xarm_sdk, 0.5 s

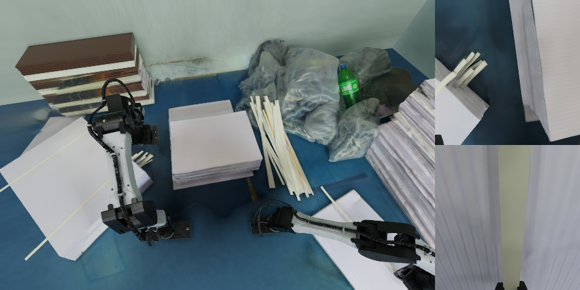R -205 -633 48, 17 6 -98, -44 90 -2, 9. L 276 271 313, 45 -1 -89, 0 -100 1, 94. Camera -186 2 934, 55 -1 -83, -5 -100 -3
right.set_servo_cartesian([-204.6, -633.2, 48.0, -178.6, 10.4, -153.8])
right.set_gripper_position(79)
left.set_servo_cartesian([276.2, 271.3, 313.4, 179.4, -26.7, 0.0])
left.set_gripper_position(850)

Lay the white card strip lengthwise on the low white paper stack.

right.set_servo_cartesian([-207.0, -629.9, 27.1, -180.4, 11.1, -154.2])
right.set_gripper_position(27)
left.set_servo_cartesian([276.2, 271.2, 313.5, 179.3, -26.8, 0.0])
